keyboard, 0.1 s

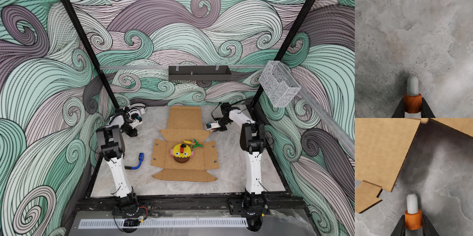R 269 873 626, -32 94 13, -23 -21 95, 19. L -314 868 584, 24 95 20, 77 -6 -64, 18. Camera 890, -1 76 65, 100 1 0

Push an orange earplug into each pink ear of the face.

R> r9 s1 x19 L> d15 r19 s9 i1 e4 l1 x18
